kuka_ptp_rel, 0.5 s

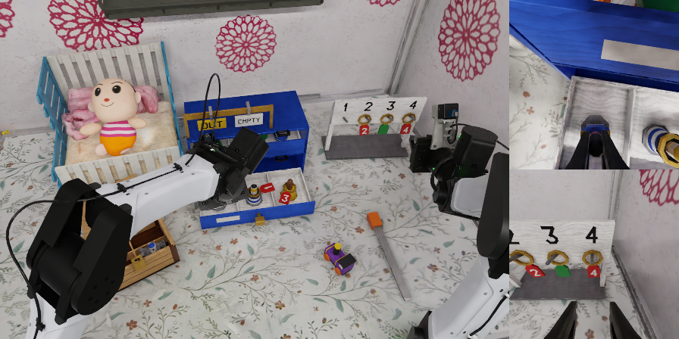R joints -28 97 41 37 -19 -7, 428 -473 128, 94 -13 -31, -13 -99 0, 33. L joints -45 130 103 -43 -27 -50, 415 -11 61, 56 9 -82, 16 -99 0, 13. Camera -119 2 745, 65 -12 -76, -18 -98 0

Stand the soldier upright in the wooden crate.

R: GRIP(34.3)
L: PTP_REL {A1 0.89, A2 -5.51, A3 2.08, A4 -7.22, A5 -0.12, A6 -1.15}
L: GRIP(0.0)
